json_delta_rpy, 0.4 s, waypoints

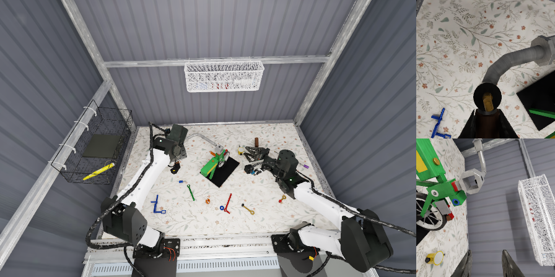R 341 -113 239, 71 69 -13, 28 -10 95, 34. L 346 226 216, 48 15 -86, 31 -95 1, 23. Camera -118 74 898, 64 -1 -77, -3 -100 -1

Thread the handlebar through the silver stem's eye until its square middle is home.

{"right": {"position": {"x": 0.0, "y": 0.0, "z": -0.2}, "rotation": {"roll": 0.0, "pitch": 0.1, "yaw": 0.0}}, "left": {"position": {"x": -15.5, "y": -5.9, "z": -2.5}, "rotation": {"roll": 0.0, "pitch": 0.3, "yaw": 0.5}, "grip": 0.00}}
